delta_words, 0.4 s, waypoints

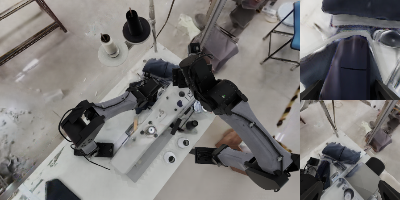R 130 584 272, -6 71 71, 100 -1 9, 89. L -47 863 273, 4 89 45, 98 5 -20, 87. Camera 890, -2 97 25, 100 2 0

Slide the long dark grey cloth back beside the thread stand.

R right 0 tipaway 0 open 1 L right 12 up 60 away 21 tipaway 10 cw 5 tipright 5 close 7
